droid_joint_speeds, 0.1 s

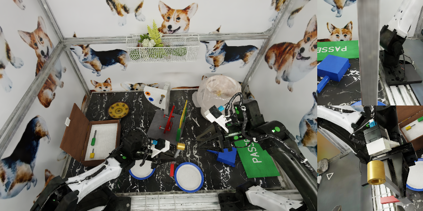R joints 21 58 71 -59 -66 -13, 139 -84 357, -9 95 -31, 86 -8 -50, 47. L joints -40 65 28 22 58 11, 136 7 224, -16 -98 -15, -99 15 4, 10. Camera -128 69 894, 63 -1 -77, -3 -100 -1

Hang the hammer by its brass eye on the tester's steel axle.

[0.00, 0.00, 0.00, 0.00, 0.00, 0.00, 0.48, -0.01, 0.00, 0.02, -0.02, 0.00, -0.02, 1.00]
